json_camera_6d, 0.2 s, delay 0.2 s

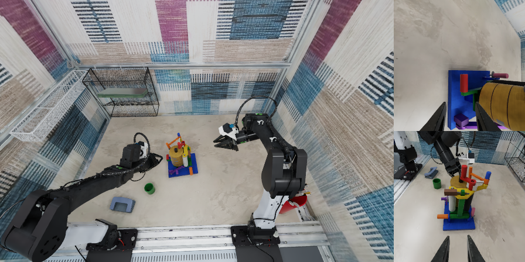R 90 59 691, -93 28 25, -9 -81 58, 20. L -201 151 787, 49 -4 87, 74 -51 -44, 36. Camera 794, -1 -62 -78
{"right": {"position": [0.090, 0.059, 0.691], "rotation": [-0.361, -0.516, -0.777, -0.087, -0.811, 0.579], "gripper": 0.020}, "left": {"position": [-0.201, 0.151, 0.787], "rotation": [-0.463, -0.860, 0.215, 0.740, -0.509, -0.440], "gripper": 0.036}}

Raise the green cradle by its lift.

{"right": {"position": [0.099, 0.072, 0.686], "rotation": [-0.378, -0.558, -0.738, -0.106, -0.766, 0.634], "gripper": 0.019}, "left": {"position": [-0.196, 0.146, 0.795], "rotation": [-0.478, -0.849, 0.226, 0.700, -0.523, -0.486], "gripper": 0.037}}
